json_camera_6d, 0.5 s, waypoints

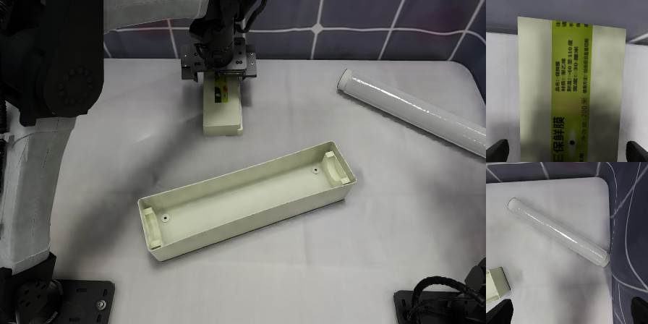R 377 -162 388, 0 7 100, 100 5 0, 94. L -48 -177 709, -3 23 97, 100 -4 4, 94. Camera 549, -1 -52 -86
{"right": {"position": [0.377, -0.162, 0.388], "rotation": [0.049, -0.996, 0.070, 0.999, 0.049, -0.005], "gripper": 0.094}, "left": {"position": [-0.048, -0.177, 0.709], "rotation": [-0.048, -0.973, 0.226, 0.998, -0.041, 0.036], "gripper": 0.094}}

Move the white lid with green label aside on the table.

{"right": {"position": [0.377, -0.162, 0.388], "rotation": [0.049, -0.996, 0.070, 0.999, 0.049, -0.005], "gripper": 0.094}, "left": {"position": [-0.047, -0.179, 0.710], "rotation": [-0.050, -0.975, 0.215, 0.999, -0.044, 0.033], "gripper": 0.054}}
